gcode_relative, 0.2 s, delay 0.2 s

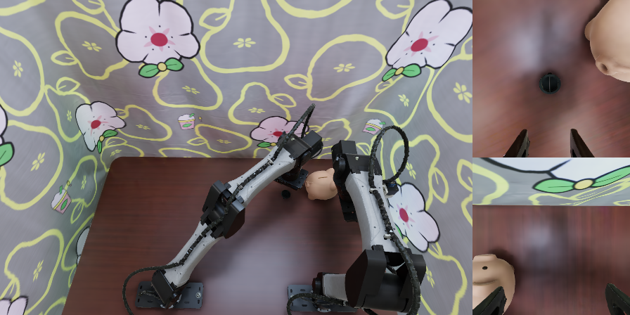R 237 -323 168, 0 -45 -89, -100 -3 1, 92. L 334 -141 107, 8 -9 -99, -47 -88 4, 39. Camera -82 20 908, 55 2 -84, 2 -100 -1

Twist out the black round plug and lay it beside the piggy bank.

M2
